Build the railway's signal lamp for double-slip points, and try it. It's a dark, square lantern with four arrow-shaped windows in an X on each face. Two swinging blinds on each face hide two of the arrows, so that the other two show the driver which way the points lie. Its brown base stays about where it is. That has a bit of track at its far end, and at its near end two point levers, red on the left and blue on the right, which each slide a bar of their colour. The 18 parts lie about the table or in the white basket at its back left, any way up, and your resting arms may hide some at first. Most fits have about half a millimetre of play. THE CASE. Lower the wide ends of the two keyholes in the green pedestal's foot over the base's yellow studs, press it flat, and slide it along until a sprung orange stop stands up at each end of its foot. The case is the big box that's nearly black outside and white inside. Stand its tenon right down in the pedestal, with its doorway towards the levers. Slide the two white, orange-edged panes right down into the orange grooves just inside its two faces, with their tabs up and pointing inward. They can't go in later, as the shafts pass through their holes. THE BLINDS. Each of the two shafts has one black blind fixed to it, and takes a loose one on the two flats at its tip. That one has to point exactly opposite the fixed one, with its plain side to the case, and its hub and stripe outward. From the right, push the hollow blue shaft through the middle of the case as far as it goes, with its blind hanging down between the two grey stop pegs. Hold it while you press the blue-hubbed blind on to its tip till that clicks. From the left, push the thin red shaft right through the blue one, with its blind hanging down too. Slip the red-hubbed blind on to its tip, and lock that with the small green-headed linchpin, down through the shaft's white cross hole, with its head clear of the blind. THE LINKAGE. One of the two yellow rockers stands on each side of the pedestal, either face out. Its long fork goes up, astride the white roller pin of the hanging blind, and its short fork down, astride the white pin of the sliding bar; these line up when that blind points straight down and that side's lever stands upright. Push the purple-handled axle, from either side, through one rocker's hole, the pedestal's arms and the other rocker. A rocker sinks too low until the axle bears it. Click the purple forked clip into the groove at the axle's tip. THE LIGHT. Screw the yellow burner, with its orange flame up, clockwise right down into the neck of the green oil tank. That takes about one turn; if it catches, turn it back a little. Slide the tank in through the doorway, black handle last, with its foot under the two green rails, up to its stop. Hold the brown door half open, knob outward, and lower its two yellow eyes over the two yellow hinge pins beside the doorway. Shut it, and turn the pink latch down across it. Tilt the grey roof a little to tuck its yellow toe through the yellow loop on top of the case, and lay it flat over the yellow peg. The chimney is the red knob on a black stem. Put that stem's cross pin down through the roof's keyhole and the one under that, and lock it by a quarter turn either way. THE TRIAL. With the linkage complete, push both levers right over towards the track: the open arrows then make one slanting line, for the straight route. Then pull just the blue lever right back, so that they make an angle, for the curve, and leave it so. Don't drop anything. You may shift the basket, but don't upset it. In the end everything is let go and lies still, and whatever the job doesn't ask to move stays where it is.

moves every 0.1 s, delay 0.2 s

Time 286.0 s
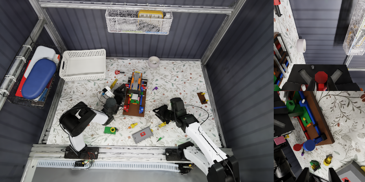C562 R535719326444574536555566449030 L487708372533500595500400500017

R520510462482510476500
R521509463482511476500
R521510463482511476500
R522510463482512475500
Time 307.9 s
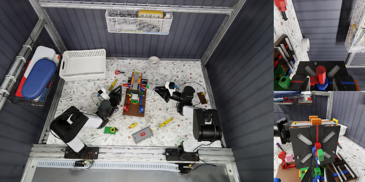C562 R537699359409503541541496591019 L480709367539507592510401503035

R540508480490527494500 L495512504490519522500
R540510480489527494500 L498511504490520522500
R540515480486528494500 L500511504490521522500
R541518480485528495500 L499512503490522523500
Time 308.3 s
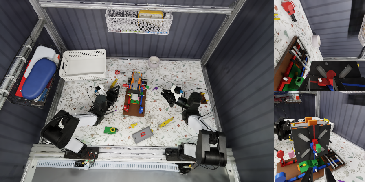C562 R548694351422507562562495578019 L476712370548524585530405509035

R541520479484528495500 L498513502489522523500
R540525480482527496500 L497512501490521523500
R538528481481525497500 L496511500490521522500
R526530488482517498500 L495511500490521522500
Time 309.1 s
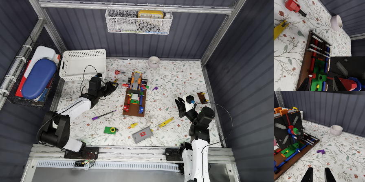C562 R564695341452522585587499549019 L472715375557556561567426505035

R502507502 L488519497487520522500
R502506502 L487518497487519522500
R501503501 L486518496487519522500
L487517496487519523500
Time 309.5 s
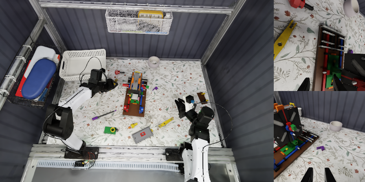C562 R565697341453525585588501548019 L470718378552573545582442499035

L485517496487519524500
L483517496487518524500
L482518495486518524500
L482517494486518525500
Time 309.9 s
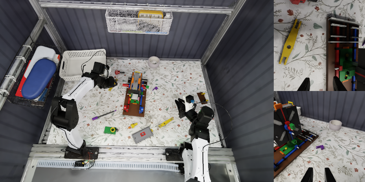C562 R565697341454525585588501548019 L467721381541587528591461486035

L481517494486518525500
L480516493486518525500
L482516492486518525500
L483516491485518525500
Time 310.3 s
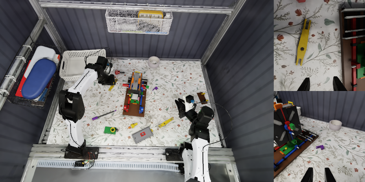C562 R565697341454525585588501548019 L463723384527595517594478475035

L482515490485518525500
L483516489487513520500
L483516487489509514500
L485515487491505510500
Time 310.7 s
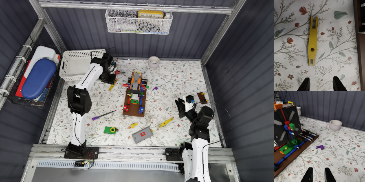C562 R565697341454525585588501548019 L461727386508599506592495460035

L489512493494503507500
L491513496495502505500
L491514497496502505500
L492514498496502504500
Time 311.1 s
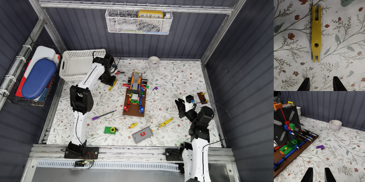C562 R565697341454525585588501548019 L459729384504600503590498457035

L494512497496501504500
L495512496496501503500
L495510496496500503500
L495509496496500503500
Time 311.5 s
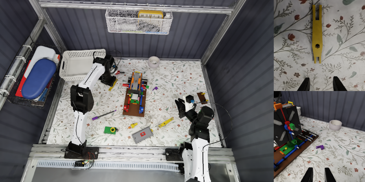C562 R565697341454525585588501548019 L458730384503600502590498456035

L495509496496500503500
L495509496496500503500
L496508496497500502500
L497503497
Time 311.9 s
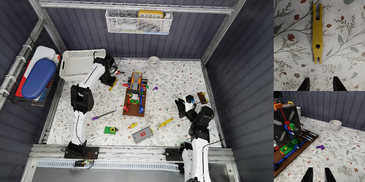C562 R565697341454525585588501548019 L458732384502600501590499456035

L497500498
L498500498
L498500498
L498499499
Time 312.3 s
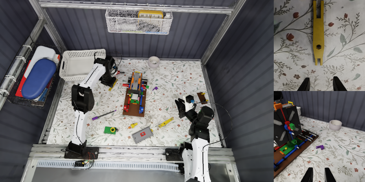C562 R565697341454525585588501548019 L458733384501600500590499456035

L499500499
hold
hold
hold
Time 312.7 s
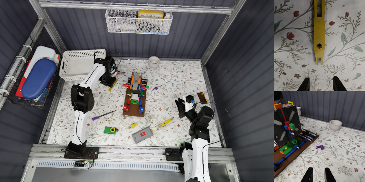C562 R565697341454525585588501548019 L457733384501600500590499456035

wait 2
L499509501
L498518502
L498518502
L499515506
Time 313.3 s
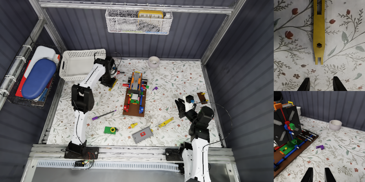C562 R565697341454525585588501548019 L457736382500600497590499456035

L501513509504499499500
L502512508504499499500
L502508508503500499500
L501507507
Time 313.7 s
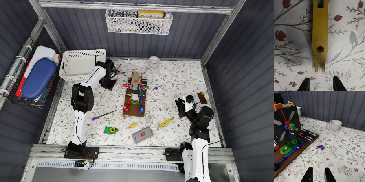C562 R565697341454525585588501548019 L456741382500600497590499456035

L501507506
L501510505
L501513503
L501513503
